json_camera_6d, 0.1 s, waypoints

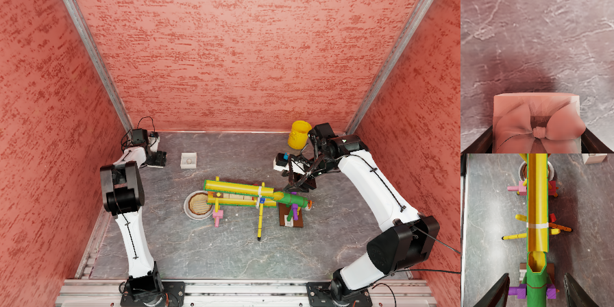R 187 95 760, -59 47 66, 8 -78 62, 53. L -345 30 1073, 2 15 99, 100 7 -3, 73. Camera 883, 1 -63 -77
{"right": {"position": [0.187, 0.095, 0.760], "rotation": [-0.805, -0.423, -0.417, 0.085, -0.777, 0.623], "gripper": 0.053}, "left": {"position": [-0.345, 0.030, 1.073], "rotation": [0.077, -0.987, 0.144, 0.997, 0.073, -0.034], "gripper": 0.073}}

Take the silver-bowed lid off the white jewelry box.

{"right": {"position": [0.187, 0.095, 0.760], "rotation": [-0.804, -0.424, -0.416, 0.087, -0.776, 0.624], "gripper": 0.054}, "left": {"position": [-0.343, 0.041, 1.087], "rotation": [0.069, -0.983, 0.169, 0.997, 0.063, -0.040], "gripper": 0.071}}
